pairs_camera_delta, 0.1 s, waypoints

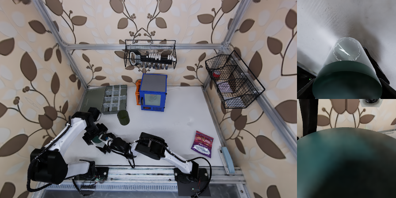R -327 290 876, -93 -16 32, 33 -74 59, 84. L -324 252 826, 3 66 75, 67 -57 48, 93. Camera 895, -2 -63 -78

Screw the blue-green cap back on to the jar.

R: position x=+0 y=+0 z=+0 rotation rx=+0.1 ry=-0.3 rz=+0.4 grip=-41 | L: position x=-3 y=-9 z=-5 rotation rx=+1.7 ry=-0.8 rz=+0.6 grip=+1
